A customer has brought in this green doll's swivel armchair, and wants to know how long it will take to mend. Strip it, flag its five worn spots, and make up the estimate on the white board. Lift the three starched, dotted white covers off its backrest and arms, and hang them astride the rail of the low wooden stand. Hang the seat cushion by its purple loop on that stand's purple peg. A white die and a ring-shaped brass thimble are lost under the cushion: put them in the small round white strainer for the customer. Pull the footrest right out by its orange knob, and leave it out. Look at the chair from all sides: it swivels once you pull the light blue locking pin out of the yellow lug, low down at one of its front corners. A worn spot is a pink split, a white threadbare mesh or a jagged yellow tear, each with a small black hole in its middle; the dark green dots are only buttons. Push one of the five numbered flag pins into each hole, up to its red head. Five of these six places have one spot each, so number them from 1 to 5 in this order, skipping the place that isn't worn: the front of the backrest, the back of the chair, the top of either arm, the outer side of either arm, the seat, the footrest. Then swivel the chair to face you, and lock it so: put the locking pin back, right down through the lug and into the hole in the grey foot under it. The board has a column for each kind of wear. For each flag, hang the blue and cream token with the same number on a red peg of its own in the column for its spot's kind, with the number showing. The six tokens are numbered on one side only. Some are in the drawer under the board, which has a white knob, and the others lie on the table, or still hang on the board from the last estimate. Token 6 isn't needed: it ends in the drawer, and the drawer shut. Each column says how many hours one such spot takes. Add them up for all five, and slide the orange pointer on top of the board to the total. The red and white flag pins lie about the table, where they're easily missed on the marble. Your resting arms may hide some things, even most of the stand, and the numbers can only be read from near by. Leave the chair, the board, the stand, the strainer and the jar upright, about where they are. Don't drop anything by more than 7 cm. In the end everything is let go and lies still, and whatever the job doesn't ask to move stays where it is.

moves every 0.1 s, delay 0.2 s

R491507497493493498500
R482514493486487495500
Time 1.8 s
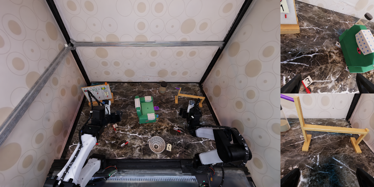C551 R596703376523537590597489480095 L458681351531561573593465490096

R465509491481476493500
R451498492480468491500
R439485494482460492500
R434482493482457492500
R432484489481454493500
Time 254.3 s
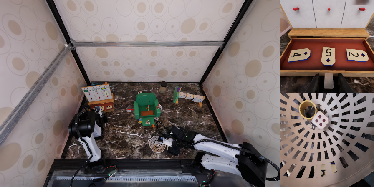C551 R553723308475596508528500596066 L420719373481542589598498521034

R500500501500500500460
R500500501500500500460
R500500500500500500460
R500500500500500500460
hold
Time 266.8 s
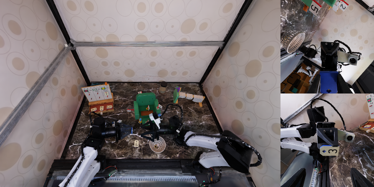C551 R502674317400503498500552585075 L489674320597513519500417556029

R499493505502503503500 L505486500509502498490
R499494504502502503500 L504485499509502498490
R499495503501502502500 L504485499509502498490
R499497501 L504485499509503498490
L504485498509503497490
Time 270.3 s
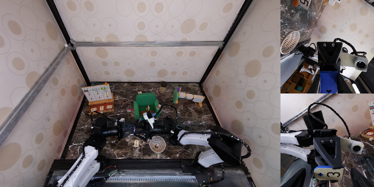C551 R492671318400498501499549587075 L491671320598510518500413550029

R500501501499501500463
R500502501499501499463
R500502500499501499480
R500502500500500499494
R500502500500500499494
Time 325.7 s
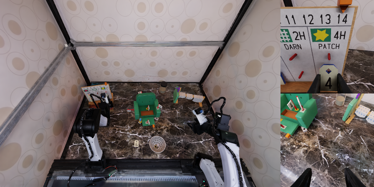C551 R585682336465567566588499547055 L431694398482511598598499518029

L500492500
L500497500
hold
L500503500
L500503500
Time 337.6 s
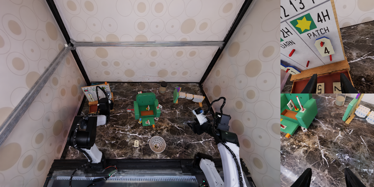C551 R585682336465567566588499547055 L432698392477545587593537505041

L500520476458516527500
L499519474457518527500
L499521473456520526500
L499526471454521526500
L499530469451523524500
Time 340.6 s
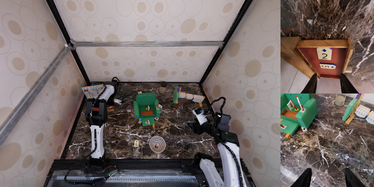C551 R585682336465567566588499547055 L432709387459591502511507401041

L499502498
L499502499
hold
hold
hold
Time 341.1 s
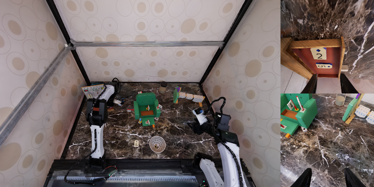C551 R585682336465567566588499547055 L432709386458591499511504401041

L499504504
L498508507
L497511509
L497509513502499499500
L498506516504500499500
L498505518505499499500
L497506516505499499500
L497507515505499499500
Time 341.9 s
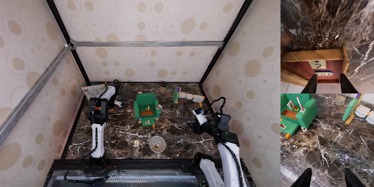C551 R585682336465567566588499547055 L432715387458591497510501400041

L497504512505499499500
L498503511505499499500
L498504510504499499500
L498505508503499499500
L497507506
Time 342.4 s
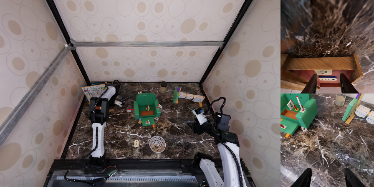C551 R585682336465567566588499547055 L432717390458591499510503401041

L497508506
L498506505
L498505504
L498504504
L498502503
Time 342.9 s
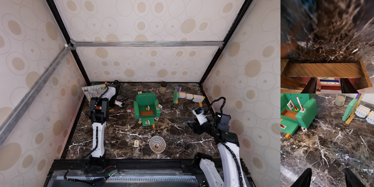C551 R585682336465567566588499547055 L432720390458591499510504401041

L498502503
L498502503
L498502503
L498502503
L499502501
L499502500
L499502499
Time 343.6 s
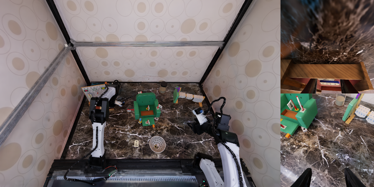C551 R585682336465567566588499547055 L432720391458591501510505401041

L499502498
L499502498
L499502498
L500501498
L500501498
L499501498499500500460
L500500498499500500460
L500500497499500500472
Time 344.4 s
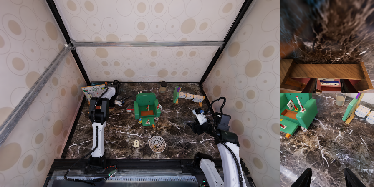C551 R585682336465567566588499547055 L431720392459591501511506401029

L500500497499500500472
L500500497499500500472
L500500497
L500500497
L500500497
L501500497
L501500497
L500500497
L501500497
L500495494497500500490
L500489490496500500490
L503476487498499499490
L505463483501497498490
L507456476509491495490
L509449474519485493490
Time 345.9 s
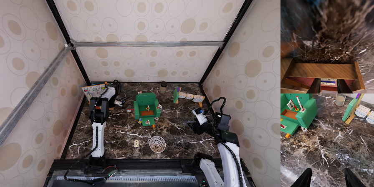C551 R585682336465567566588499547055 L431720390459591499511504401029

L506451479527477489490
L503458490533471487490
L499467499534468484490
L497471505535467483490
L497469513536467482490
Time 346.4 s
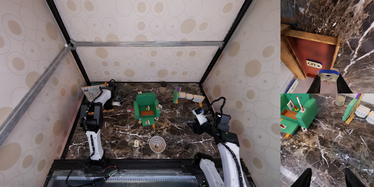C551 R585682336465567566588499547055 L430709378467594511537524410029

L497466519537468481490
L497463526538468480490
L496463529538469479490
L495462530539470477490
L495460531539471476490
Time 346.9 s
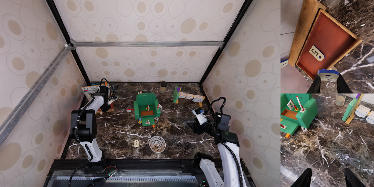C551 R585682336465567566588499547055 L426705379476592532574539444029

L494457532540472475490
L494453534541473475490
L494452534541475474490
L493450533542476473490
L492450531540478474490
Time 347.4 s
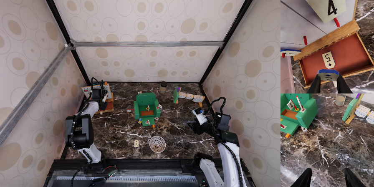C551 R585682336465567566588499547055 L421702384483581556595528489029

L492451528539481475490
L494457527531486482490
L495463527525491488490
L498467524517495494490
L500476520511498497490
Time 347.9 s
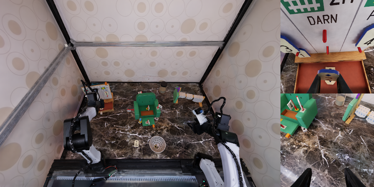C551 R585682336465567566588499547055 L416698390484565574598503519029

L501481515507500499490
L501478514508500500490
L501474514509500500490
L501473514509500500490
L502473514509500500490
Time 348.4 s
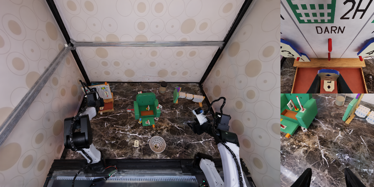C551 R585682336465567566588499547055 L416699391484564575598500520029

L502473514509500500490
L502476512508501500490
L502483508506501500490
L502489503503501500490
L502493501
L501494500
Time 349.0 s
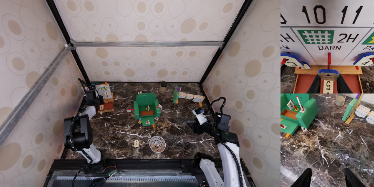C551 R585682336465567566588499547055 L415694395484559579598498521029

L500495499
L500496499
L500497499
hold
hold
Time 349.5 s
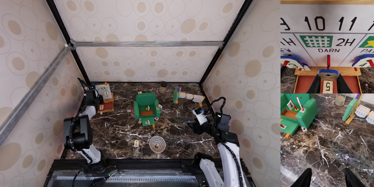C551 R585682336465567566588499547055 L415692395484558580598498520029

L500502499
L500502499
L500502499
L500502499
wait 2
L500500501
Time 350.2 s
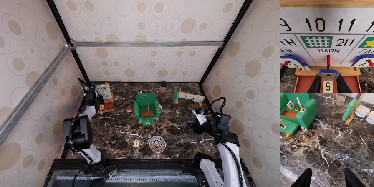C551 R585682336465567566588499547055 L415693395485558580598498520029

hold
L500500502
L499500503
L499502503
L499503504
L500505503
L500506502
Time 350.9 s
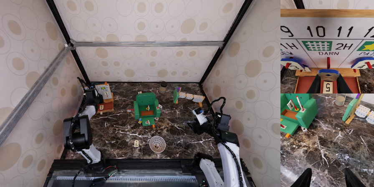C551 R585682336465567566588499547055 L415691396484558580598498520029

L499507501
L500508501
L500508501
L500508501
L499507500
L500504500
hold
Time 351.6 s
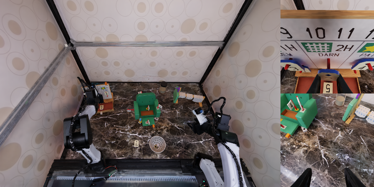C551 R585682336465567566588499547055 L415692396485558580598498520029

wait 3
L500502500
L500502501
L500502501
L500501502
L500499502
L500498503
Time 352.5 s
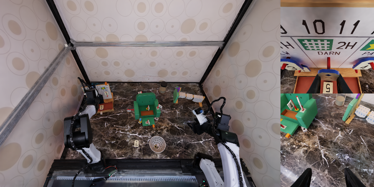C551 R585682336465567566588499547055 L415693396485559579598498520029

L500498503
L500497504
L499496504
L499496505
L499496505
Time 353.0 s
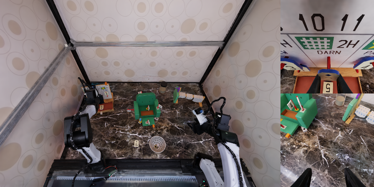C551 R585682336465567566588499547055 L415694396485560579598498520029

L499496506
L499496506
L499497505
L500498504
L500498503
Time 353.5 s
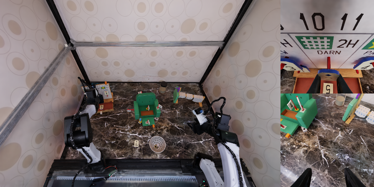C551 R585682336465567566588499547055 L415694397485559579598498520029

L500498503
L500498503
L500499502
hold
hold
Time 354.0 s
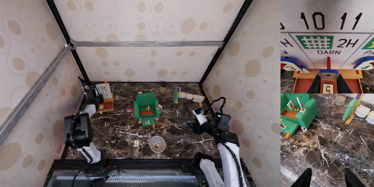C551 R585682336465567566588499547055 L415693398485559579598498520029

hold
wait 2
L501498498499498501490
L501496497497497502490
L501495495496495503490
L501493493496495503490
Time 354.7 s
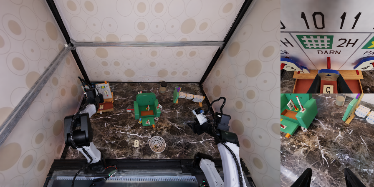C551 R585682336465567566588499547055 L415693398483559579598500522029

L500493494497496502490
L500493495498497501490
L500492495
L500492496
L501492496
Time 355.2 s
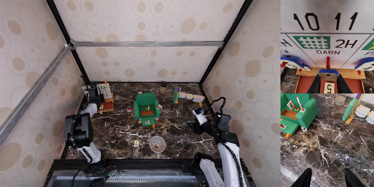C551 R585682336465567566588499547055 L415694397478561576597504525029

L501492496
L501492497
L500492498
L500491500
L499493501
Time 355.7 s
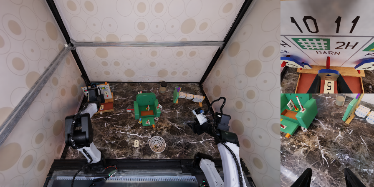C551 R585682336465567566588499547055 L416693396478563575597504525029

L499496501
hold
hold
hold
L499503498501501501490
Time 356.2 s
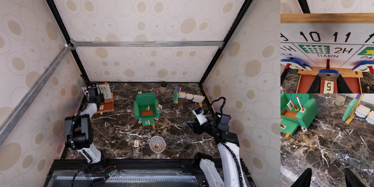C551 R585682336465567566588499547055 L416691396478561576597503526029

L500506496
L500508495501502502490
L500510494
L500509494
L500507496
L501507495
L501508495
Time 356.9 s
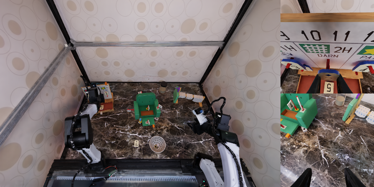C551 R585682336465567566588499547055 L416691396478559577597503526029

L500508495
L500507496
L501504498
L501502499
hold
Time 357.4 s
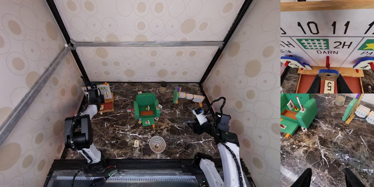C551 R585682336465567566588499547055 L416693395478560577597505524029

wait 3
L498499500
L497498500501499500490
L497498501
L496498502
L496499502
L496499502
